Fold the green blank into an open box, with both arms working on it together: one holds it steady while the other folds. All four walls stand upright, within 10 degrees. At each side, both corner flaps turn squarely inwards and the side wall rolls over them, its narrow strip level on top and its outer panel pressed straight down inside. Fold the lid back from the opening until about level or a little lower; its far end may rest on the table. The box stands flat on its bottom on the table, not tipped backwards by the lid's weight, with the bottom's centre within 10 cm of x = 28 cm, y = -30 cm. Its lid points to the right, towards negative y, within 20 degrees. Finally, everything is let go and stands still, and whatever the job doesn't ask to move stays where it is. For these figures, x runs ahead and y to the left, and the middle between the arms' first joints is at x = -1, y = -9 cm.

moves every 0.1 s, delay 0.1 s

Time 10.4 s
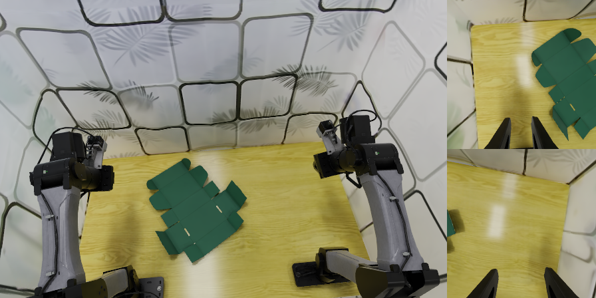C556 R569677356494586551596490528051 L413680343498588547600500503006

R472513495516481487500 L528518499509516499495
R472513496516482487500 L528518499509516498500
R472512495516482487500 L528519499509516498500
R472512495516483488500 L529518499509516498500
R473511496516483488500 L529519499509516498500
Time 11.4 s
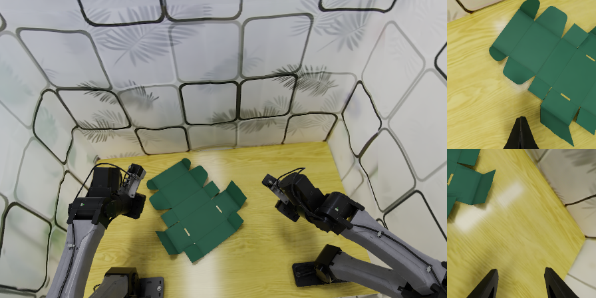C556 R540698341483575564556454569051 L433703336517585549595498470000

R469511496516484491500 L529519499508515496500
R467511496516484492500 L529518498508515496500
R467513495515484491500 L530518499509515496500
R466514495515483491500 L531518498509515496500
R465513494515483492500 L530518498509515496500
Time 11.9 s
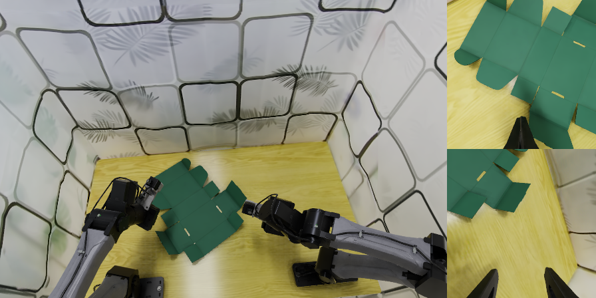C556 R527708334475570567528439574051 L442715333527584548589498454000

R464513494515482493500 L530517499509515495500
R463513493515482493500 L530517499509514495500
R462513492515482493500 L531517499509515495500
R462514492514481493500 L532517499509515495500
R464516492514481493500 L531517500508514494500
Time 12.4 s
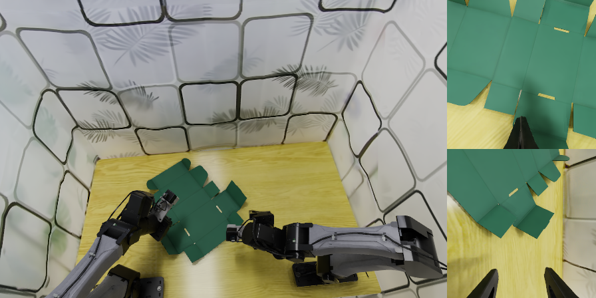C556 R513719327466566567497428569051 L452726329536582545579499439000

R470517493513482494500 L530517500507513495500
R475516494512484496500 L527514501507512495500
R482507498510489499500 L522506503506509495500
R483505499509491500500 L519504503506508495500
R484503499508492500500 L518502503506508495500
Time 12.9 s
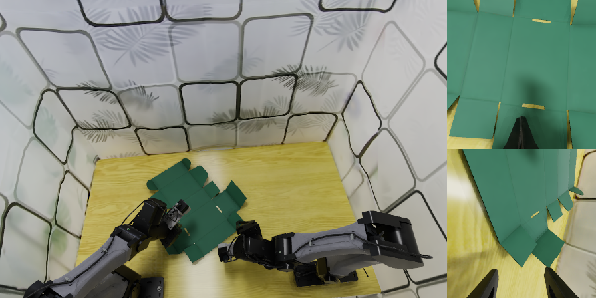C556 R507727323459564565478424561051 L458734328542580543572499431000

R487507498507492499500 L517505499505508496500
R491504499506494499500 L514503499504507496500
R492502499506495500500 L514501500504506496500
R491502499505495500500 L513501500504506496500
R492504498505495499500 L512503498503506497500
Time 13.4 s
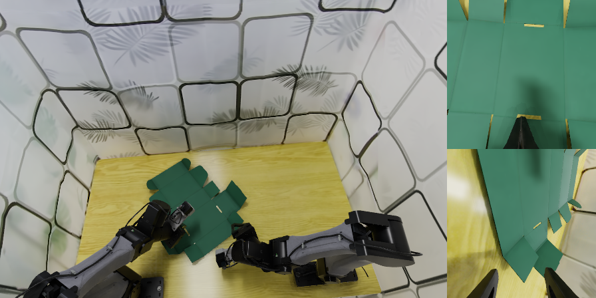C556 R503731322455561565470421554051 L462737328546578543568500427000

R493505498504496499500 L511503498503506497500
R493504498504496499500 L512502498503506497500
R494504498504496500500 L511502498503506497500
R495502499503497500500 L510500499503505497500
R497500499503498501500 L508499499502504497500
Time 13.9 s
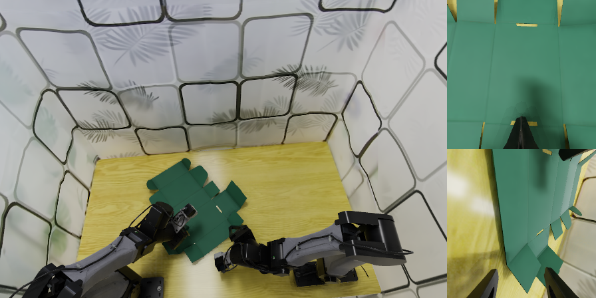C556 R502734321453561564465421550051 L464739327547578542566501425000

R497498500 L507498499502504497500
R497498500 L506498498502504497500
R498498500 L506499498501504498500
R498498499 L506499498501504498500
R499499500 L505498498501503498500
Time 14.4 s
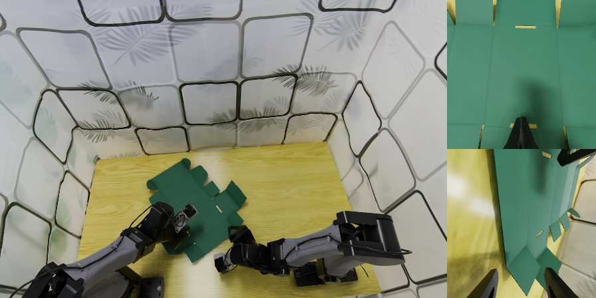C556 R501734320452560564466420549051 L465739328548577542565501424000

L504499499
R501500502 L502499499
hold
hold
hold
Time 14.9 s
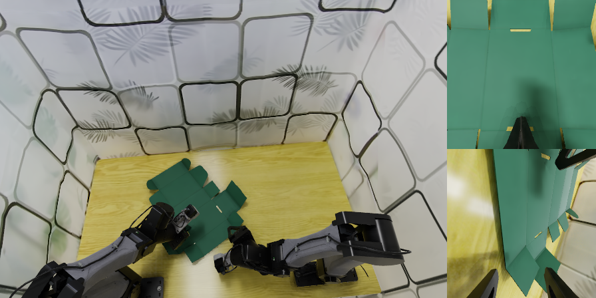C556 R501733321452559565466419548051 L466738327550576542563500423000

hold
hold
R500503501 L501503500
R499505501 L501506499
R498507502 L501509499
R497507503 L500511500
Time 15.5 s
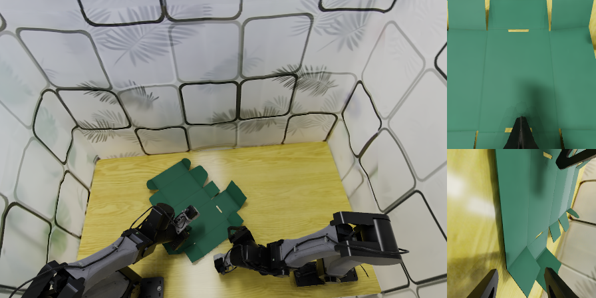C556 R501735321452559565466419548051 L466739327551575541563500422000

R497505503 L500508502
R497504502 L501506503
R497504503 L502506503
R497504503 L501506502
R498502503 L499505502
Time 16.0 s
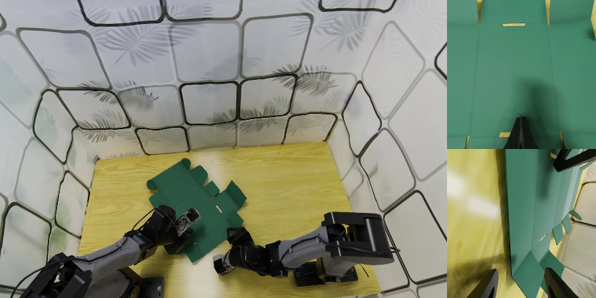C556 R500737321452559565465419547051 L467742326552575541561501421000

R498500503 L498503503500497501500
R499500502 L497503503499497501500
R500500502 L497503502499497501500
R500500502 L497503502499497501500
R500501502 L497503502499497501500
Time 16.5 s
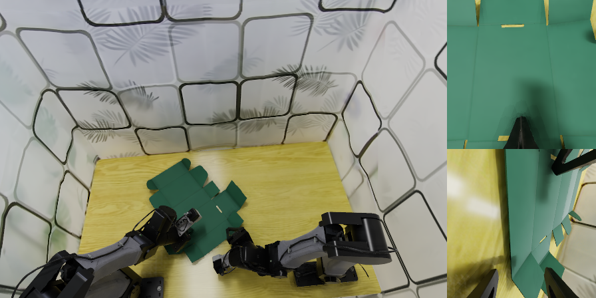C556 R499737321451558565466419547051 L467742326552575541561501421000

L496503502499497501500
L496503501499497502500
L496503500
L497503500
L497503500
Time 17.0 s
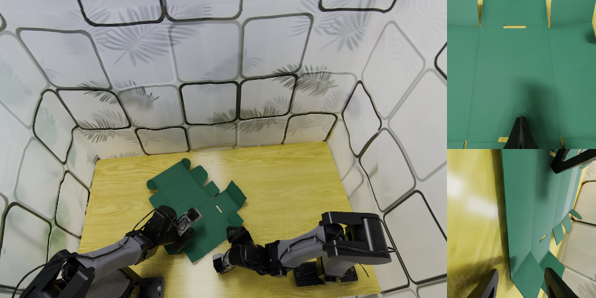C556 R500737321452559565466419548051 L468742327552574541562499422000

L497503500
L497503500
L497503500
L497503500
R496500506 L497504500
R492502512 L497505500
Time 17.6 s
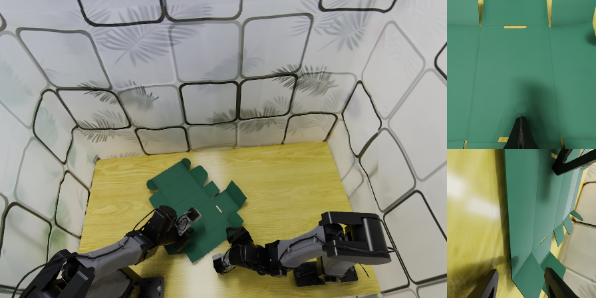C556 R499738321451559564466419548051 L468742327552574541563499422000

R489500515 L497504499
R487500513 L496504499
R490494508496497501500 L496505498
R493488505493497505500 L496504498
R493482504490497508500 L496504498
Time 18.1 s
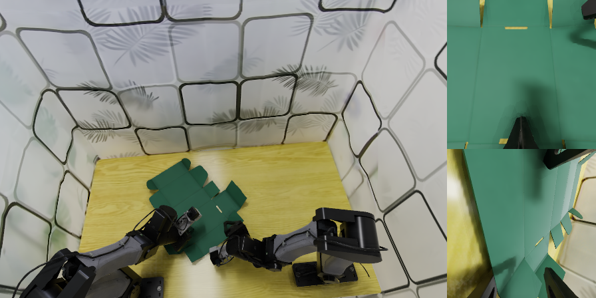C556 R497738327451559564469420551050 L468742327552574542563500422000

R493477505488497511500 L496504498
R491475507488497513500 L496504498
R489477507488497513500 L497504498
R489483502490497509500 L497504497
R487484502491497509500 L497504498
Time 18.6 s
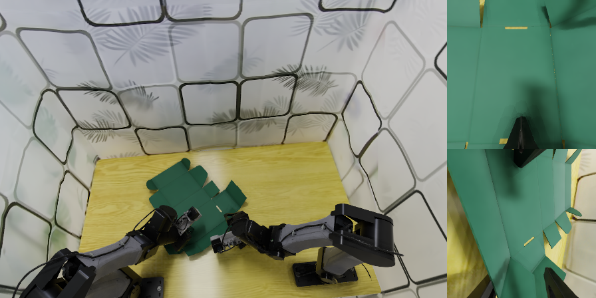C556 R497733332445561557478423560050 L468742327552574542563500422000

R486483503491497510500 L496504498
R486481506492498511500 L497504498
R486481504494498510500 L497504498
R485481504495498510500 L497504497
R484481505495498510500 L497504498
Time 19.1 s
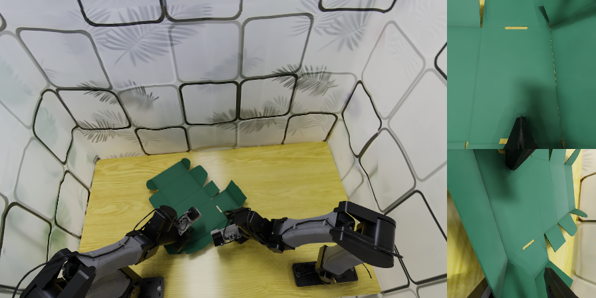C556 R496733334441563550481429568050 L468742327552574542563500422000

R483480508495499511500 L497504498
R483481507495499511500 L496504498
R485483504497499509500 L497504498
R486484502498499508500 L497504497
R486484502499499507500 L497504498
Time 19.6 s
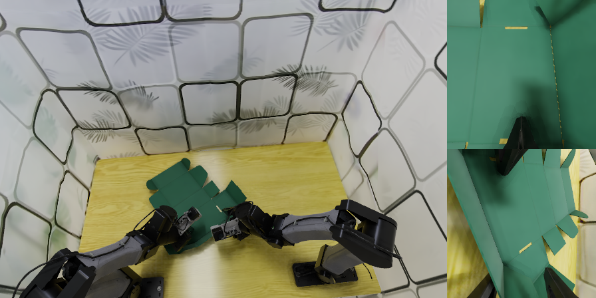C556 R495731335438563546484432571050 L468742327552574542563500422000

R486484503500499506500 L496504498
R487484503500500506500 L497504498
R490487503500500505500 L497504497
R494492501500500503500 L496504497
R497496500 L497504497
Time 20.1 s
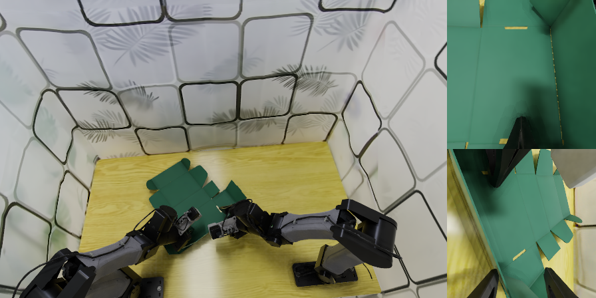C556 R492728336435561545487432572050 L468742327552574542563500422000

R498497501 L497504497
R499497501 L497504497
R499498500 L496504498
L496504497
L497504497
R498499506 L496504497
R497500512 L496504497
R499500512 L497504497
R503504509 L497504497
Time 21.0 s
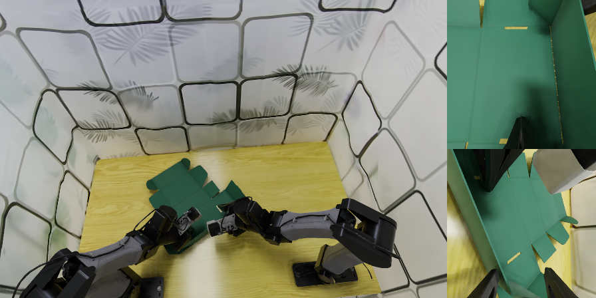C556 R491726339434559546490431572050 L468742327552574542563500422000

R508506505 L496504497
R511507506501498497500 L496504497
R515507508501499497500 L497504497
R519507509502499497500 L497504496
R529508508502498497500 L498504496
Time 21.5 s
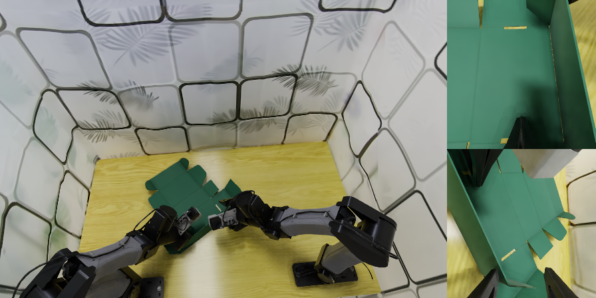C556 R492726342433558546491432573050 L467742328551574544564502423000

R539510505502498497500 L498504495
R533510507501497496500 L498504495
R520509509501496497500 L498504495
R500510507500495497500 L498504495
R487510505500495497500 L499504495
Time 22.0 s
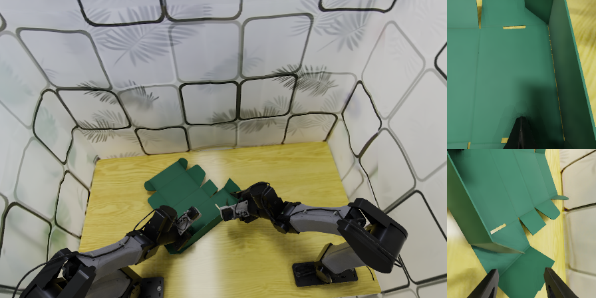C556 R502726350434557549493431572050 L467742328551574544564502423000

R480509501499495497500 L499503496
R479504499500496498500 L499503496
R481504493501496498500 L499503496
R483507490500497497500 L499503496
R489509491499499497500 L498503497
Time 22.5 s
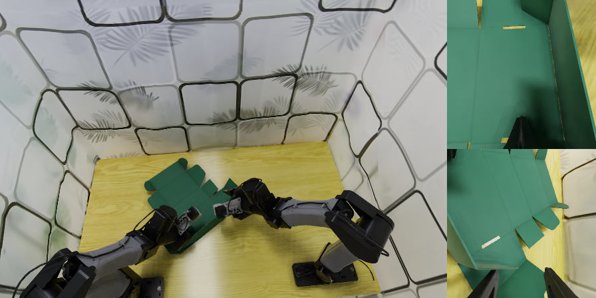C556 R494726350432557545489431571050 L467742328551574544564502423000

R494508494499501497500 L499503497
R498508495499501497500 L499503497
R500509496499501497500 L499503497
R501510497499501496500 L499502497
R501510497499501496500 L499502497
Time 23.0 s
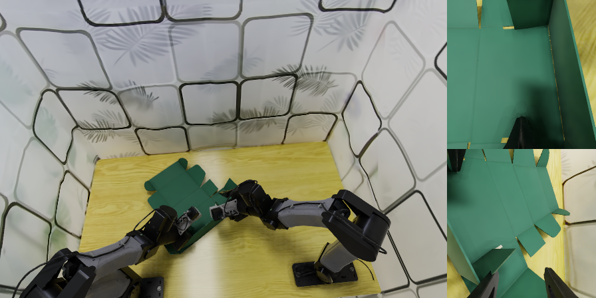C556 R492726349431557545489431572050 L467742328551574544564502423000

R501510497500501496500 L499502497
R502509496499501496500 L499503497
R507498499499500497500 L499502497
R512488502498500497500 L499502497
R515478505497500497500 L499502497
